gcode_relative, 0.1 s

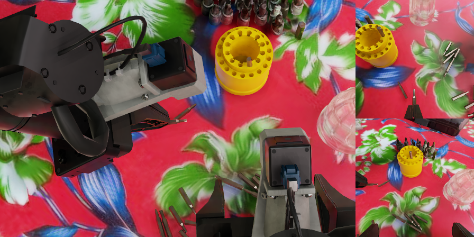R 229 52 66, 48 70 -53, 82 -57 0, 78. L 197 165 43, 63 -35 -70, -49 -87 -1, 3. Camera 43 -74 833, 20 27 -94, 80 -60 0

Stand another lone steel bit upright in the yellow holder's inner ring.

T1 G91 G1 X0.0 Y0.0 Z0.0 A0.0 B0.0 C0.0 S77.2
T2 G91 G1 X0.7 Y0.4 Z6.5 A-1.4 B3.0 C2.5 S0.0
